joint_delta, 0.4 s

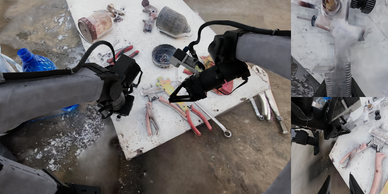R joints 12 115 80 -69 -58 -49, 292 -42 114, -29 81 -51, 67 -21 -71, 27. L joints -27 98 53 -38 -10 -15, 286 140 18, 20 9 -98, -17 -98 -13, 35. Camera 54 -7 562, 46 10 -88, 11 -99 -5

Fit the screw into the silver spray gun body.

R500500501500500500501 L496506491512498497465
